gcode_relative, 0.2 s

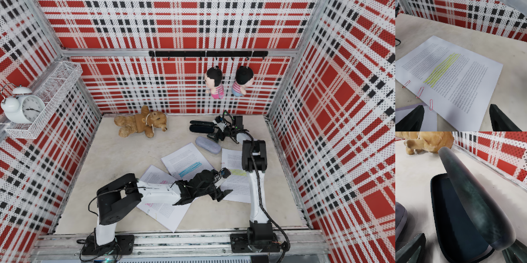R 612 -165 14, 39 84 -37, 90 -43 -5, 91. L 226 -196 104, 36 -80 -48, -91 -41 0, 80. Camera -112 -52 899, 63 -2 -78, -2 -100 1

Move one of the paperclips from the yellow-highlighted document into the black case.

T1 G91 G1 X-1.7 Y-6.7 Z4.1 A0.1 B0.6 C0.5 S90.7
T2 G91 G1 X0.0 Y0.0 Z0.0 A0.0 B0.0 C0.0 S80.5
